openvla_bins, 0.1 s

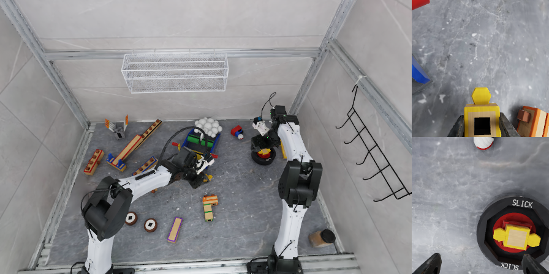R 253 45 987, -22 40 89, 91 -24 33, 77. L -5 185 933, 60 32 74, 55 51 -67, 31. Camera 912, 2 -61 -79

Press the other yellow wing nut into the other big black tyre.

120 127 124 133 119 128 221 126 126 127 125 129 119 0
